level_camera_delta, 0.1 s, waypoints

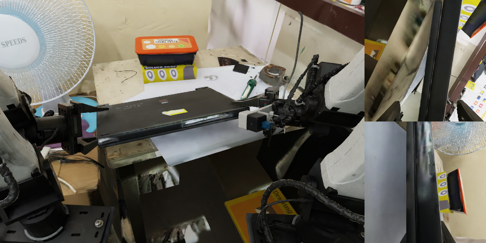R 140 364 458, -84 28 46, -8 -90 42, 24. L -173 394 427, 76 32 56, -1 -86 51, 64. Camera 439, 2 67 74, 100 -3 0

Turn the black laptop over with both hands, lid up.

R495496497491499506491 L512493497500506500480
